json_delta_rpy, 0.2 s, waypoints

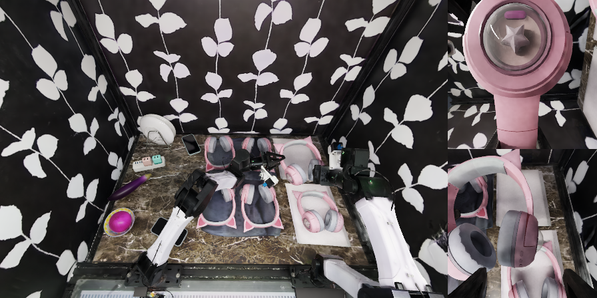R 301 -333 270, 67 -10 -74, -9 -99 5, 78. L 410 -200 204, 11 -98 14, 20 -12 -97, 31. Camera -109 58 897, 64 -1 -77, 0 -100 2

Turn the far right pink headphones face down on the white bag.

{"right": {"position": {"x": 12.5, "y": 0.6, "z": -12.7}, "rotation": {"roll": 0.3, "pitch": -0.9, "yaw": -0.4}, "grip": 0.86}, "left": {"position": {"x": 0.2, "y": -1.0, "z": -3.0}, "rotation": {"roll": 1.9, "pitch": -7.1, "yaw": 0.9}, "grip": 0.00}}
